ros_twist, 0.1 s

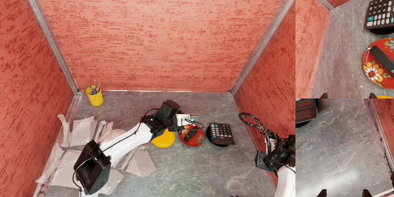R 174 -439 181, 35 -21 -91, -35 -93 8, 40. L 371 -116 217, 51 -67 -54, -80 -13 -58, 44. Camera -64 66 870, 65 -1 -76, 0 -100 2

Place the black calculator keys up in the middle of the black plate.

right_twist: {linear: {x: 0.000, y: 0.000, z: 0.000}, angular: {x: 0.00, y: 0.00, z: 0.00}}
right_gripper: {position: 0.040}
left_twist: {linear: {x: 0.000, y: 0.000, z: 0.000}, angular: {x: 0.00, y: 0.00, z: 0.00}}
left_gripper: {position: 0.044}
